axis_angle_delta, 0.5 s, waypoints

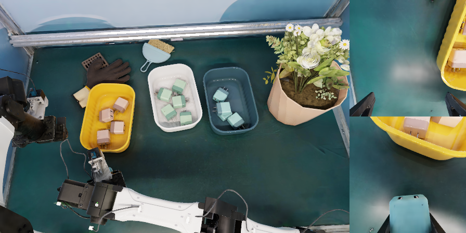R 200 231 60, 43 18 -88, 30 -95 -4, 43. L 323 389 139, 12 3 -99, 8 -100 -2, 92. Camera 73 20 847, 38 0 -92, -5 -100 -2

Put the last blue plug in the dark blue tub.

right position: 0.1 0.0 3.0; rotation: 0.95 -0.30 -0.02 2.4; gripper: 2.6
left position: 0.0 0.0 0.0; rotation: 0.96 0.17 -0.24 0.1; gripper: 9.3
